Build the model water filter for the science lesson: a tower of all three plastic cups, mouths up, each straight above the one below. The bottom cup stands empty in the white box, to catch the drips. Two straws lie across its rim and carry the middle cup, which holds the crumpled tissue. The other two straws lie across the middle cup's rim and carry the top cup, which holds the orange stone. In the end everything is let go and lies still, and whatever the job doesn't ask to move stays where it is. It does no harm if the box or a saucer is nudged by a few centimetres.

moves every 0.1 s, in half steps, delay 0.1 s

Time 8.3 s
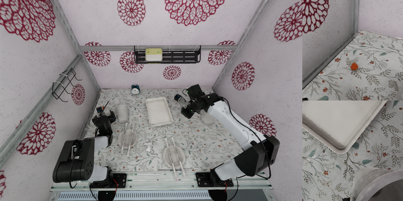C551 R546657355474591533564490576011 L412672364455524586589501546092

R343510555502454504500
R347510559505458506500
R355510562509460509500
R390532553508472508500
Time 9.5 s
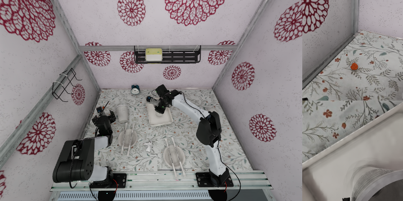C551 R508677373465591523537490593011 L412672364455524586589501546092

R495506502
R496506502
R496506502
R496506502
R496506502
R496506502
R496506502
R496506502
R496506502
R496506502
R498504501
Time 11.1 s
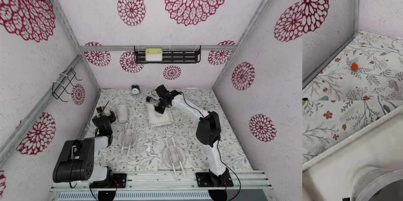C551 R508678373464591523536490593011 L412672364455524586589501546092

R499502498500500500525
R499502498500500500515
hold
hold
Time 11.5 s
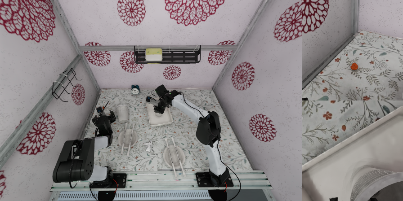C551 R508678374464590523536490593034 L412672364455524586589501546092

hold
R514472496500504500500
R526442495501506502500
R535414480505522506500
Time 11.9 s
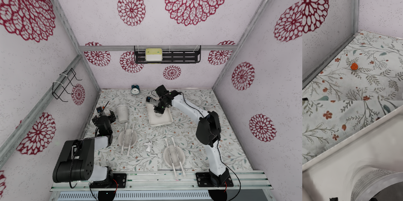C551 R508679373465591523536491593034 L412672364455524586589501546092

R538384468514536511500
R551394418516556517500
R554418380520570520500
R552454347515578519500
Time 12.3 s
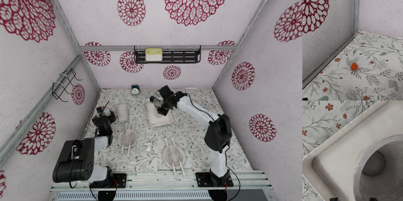C551 R515672363467590528550491586034 L412672364455524586589501546092

R545470351516584521500
R551480363518590520500
R564486364519596518500
R566486368519594518500
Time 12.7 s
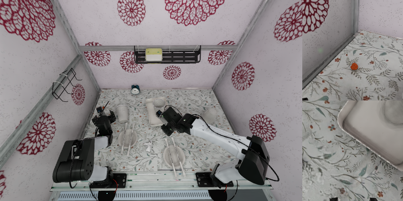C551 R521672335474589537570492570034 L412672364455524586589501546092

R567484370520590520500
R560484384520582520500
R554486395520574520500
R537504420517560519500
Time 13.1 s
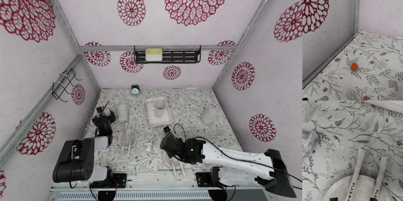C551 R526673306482586549591495542034 L412672364455524586589501546092

R526522436515548515500
R524536474512538512500
R520544500510530507500
R516534517509522505500
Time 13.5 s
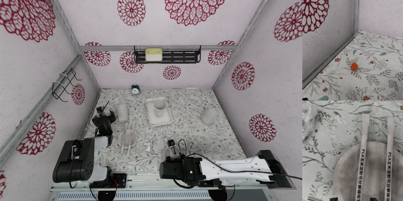C551 R527678293486584552596498529034 L412672364455524586589501546092

R504518520510514507500
R500500520510510507500
R502490519510510507500
R504488520511508504500
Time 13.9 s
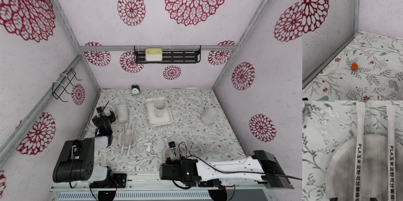C551 R529685292489585552597499523034 L412672364455524586589501546092

R508488518510508502500
R511488519509508500500
R511488519511508500500
R511488519511508500500
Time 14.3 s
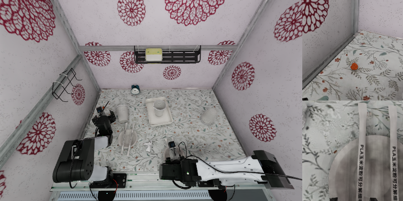C551 R528685292487584552597500523034 L412672364455524586589501546092

R510488517511508500500
R510486517509508500500
R510486517509506500500
R510486517511506500500
R510486517511506500500
R510486517511506500500
R510486517511506500500
R510486517511506500500
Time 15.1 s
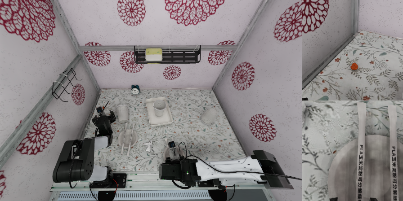C551 R528685293488584552598500522034 L412672364455524586589501546092

R509486516509506500500
R508488512507506501500
R506490508
R507492506
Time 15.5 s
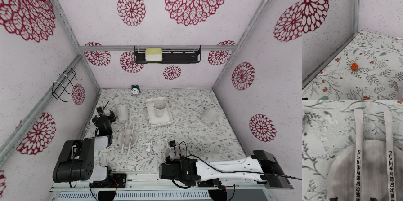C551 R528684294488582555598500520034 L412672364455524586589501546092

R506492504
R506492504
R506494504
R506494504
R505494502
R506494504
R497510508502500504500
R490528513501498508500
R496552515500498504500
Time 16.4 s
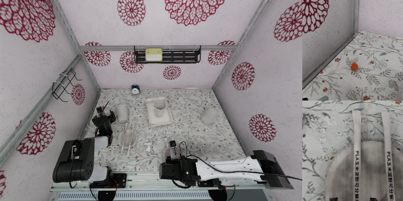C551 R529685295489582556598500519034 L412672364455524586589501546092

R499566513498498501500
R498556510
R496542506497496499500
R490520502
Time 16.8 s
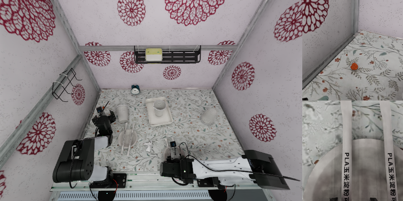C551 R531694297491582556598498518034 L412672364455524586589501546092

R489508500
R492504497496496502495
R497504497497496499495
R498506496497496499492
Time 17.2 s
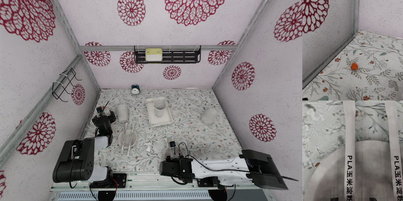C551 R530696298490582557598500518033 L412672364455524586589501546092

R498506496497496499492
R498506496497496499492
R498504496497496497492
R498504496497496497492
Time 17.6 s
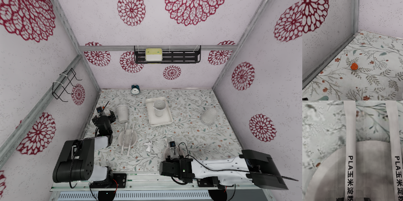C551 R530696298490582557598500518021 L412672364455524586589501546092

R500504496497498497492
R498504496496498500493
R498504496496498500494
R498504496496498500495
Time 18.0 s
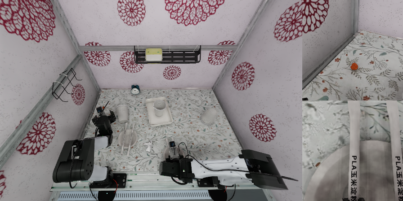C551 R530696298490582557598500518010 L412672364455524586589501546092

R500504496497498499495
R500502496497498499495
R500504496497498499495
R512480488495494494506
R525458482494492487500
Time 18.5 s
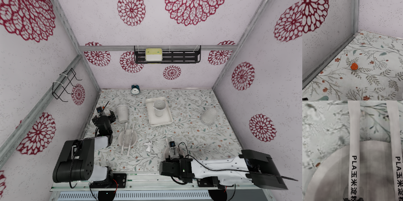C551 R530696298490582557598500518009 L412672364455524586589501546092

R511414495495480494500
R488376512495468502500
R476372563496462511500
R481388609500462511500
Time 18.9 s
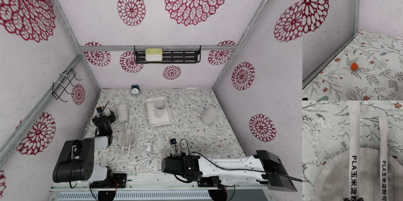C551 R531687298488583555597499524009 L412672364455524586589501546092

R489416638502460504500
R480428642503452501500
R463424643504448505500
R456424647507448506500
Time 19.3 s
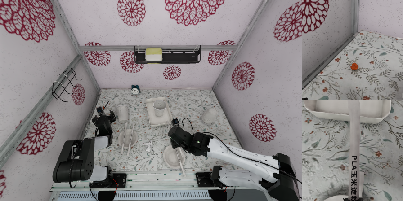C551 R534671324481583553595502531009 L412672364455524586589501546092

R452430644504452505500
R452436642502456505500
R443442642501460506500
R441450638500464504500
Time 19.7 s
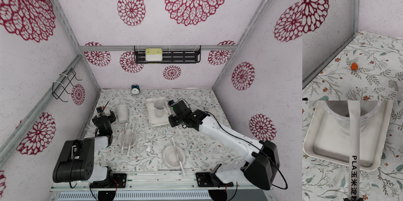C551 R531663350475582551590501543009 L412672364455524586589501546092

R432452633502468505500
R429454630506472508500
R436480612506478508500
R445508597505484506500
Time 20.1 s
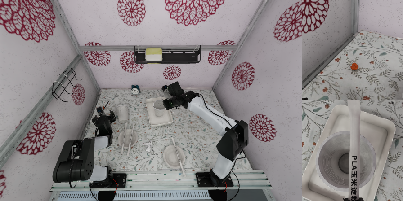C551 R524658373470581550586501551009 L412672364455524586589501546092

R464544558498488501500
R475562533495492498500
R485550511496494500500
R488534508498496501500
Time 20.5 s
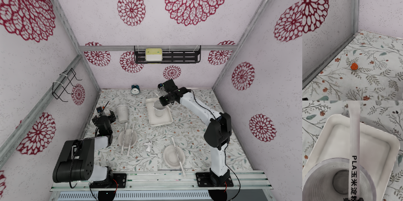C551 R519665385470583547584500554009 L412672364455524586589501546092

R487516506
R486506508504494505500
R486502508504494505500
R485500507502494505500
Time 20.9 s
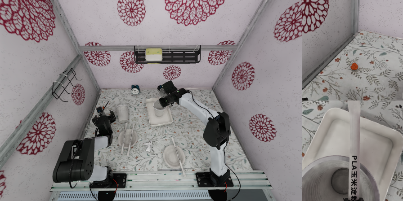C551 R519669384471584546584500554009 L412672364455524586589501546092

R485496507504496505500
R486496508504496505500
R486496508502496505500
R485496507502496505500
R485496507502496505500
R485496507502496505500
R485496507502496505500
R485496507502496505500
R485496507502496505500
R488494508504496505500
R489492505504496505500
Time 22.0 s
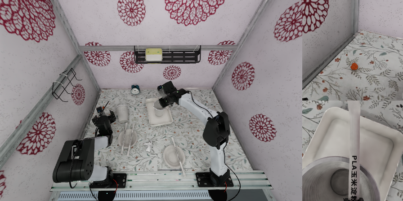C551 R519670385471584546584499554009 L412672364455524586589501546092

R493490503
R494492501
R496494500
R497494499
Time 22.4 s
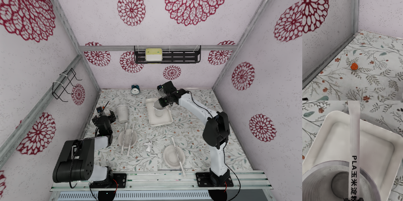C551 R518669386469583547583500555009 L412672364455524586589501546092

R497494499
R497496499
R497494499
R497496499
R497496499
R497494499
R489500496
R483504492501494502500
R483510492
R490516491
R491518489
R492512488
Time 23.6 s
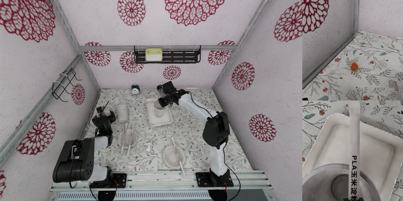C551 R517670386468582548583500556009 L412672364455524586589501546092

R491504491498496501514
R491502491498496501514
R491504489497496499509
R491504491
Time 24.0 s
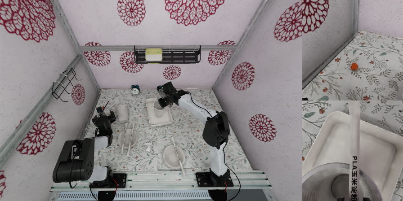C551 R517671386468582548583500556021 L412672364455524586589501546092

R493504490
R493502490
R504482474495498498500
R513462459491498495500
R521412458500506500500
R523356463512512508500
R534374419515520509500
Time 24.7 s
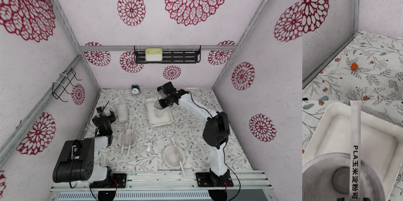C551 R519670383470585544583500555021 L412672364455524586589501546092

R545412370512524508500
R555472329503528503505
R554506327503532501505
R554518342503536503505
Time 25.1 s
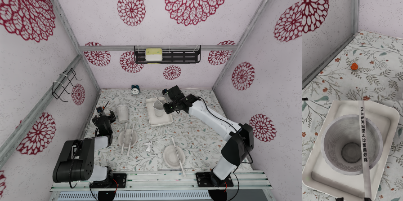C551 R525660362473583549587500549024 L412672364455524586589501546092

R560518349505540502500
R567514350507542501500
R575516348506544499500
R580520346506544499505
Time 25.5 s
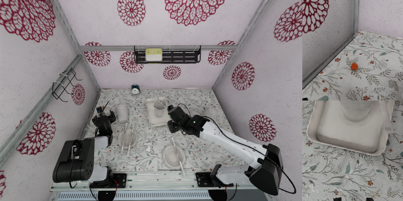C551 R532666335480584551592499538027 L412672364455524586589501546092

R586524348507544497505
R576524361508538499505
R567524376510534502500
R551538403510526502500
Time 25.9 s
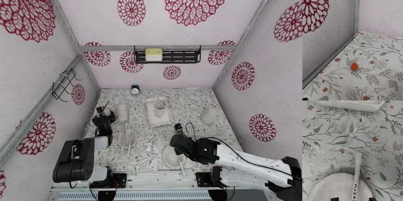C551 R537669311484583553595499531033 L412672364455524586589501546092

R536550425507520501500
R533558466506520499500
R528558494504520500500
R522546510505516502500
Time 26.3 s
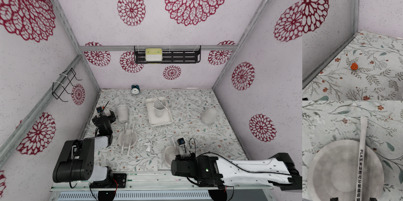C551 R540677295485583554596499528034 L412672364455524586589501546092

R515530513506510504500
R510512513506508504500
R510502513505506502500
R513500510506506499500
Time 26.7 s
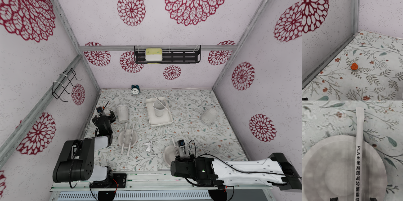C551 R541683295487583554597500524034 L412672364455524586589501546092

R517500510505506498500
R518500507505506496500
R519500509505504496500
R519500509505504496500
R519500509505504496500
R518500507505504496500
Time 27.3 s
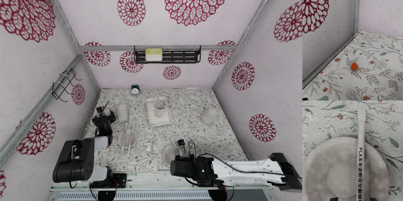C551 R540683295486583554597502523034 L412672364455524586589501546092

R520500506505504496500
R520500506505504496500
R520500506505504496500
R520500506505504496500
R520500506505504496500
R518500507505504496500
R516498506505504498500
R511496506
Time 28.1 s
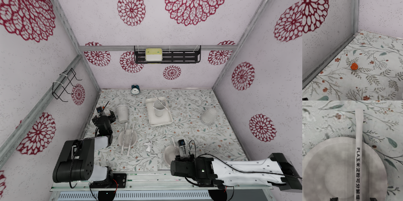C551 R541684295487583554598501522034 L412672364455524586589501546092

R511496504
R508496503
R508496503
R508496503
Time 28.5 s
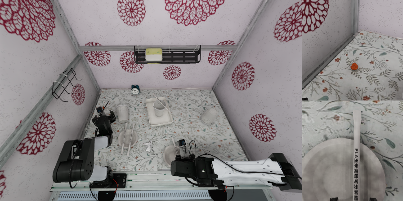C551 R541684296487582555598501521034 L412672364455524586589501546092

R508496503
R507496501
R507498501
R507498501
R489512516504500505500
R473528527506498513500
R479552531503498507500
R486566528503498501500
R489554520
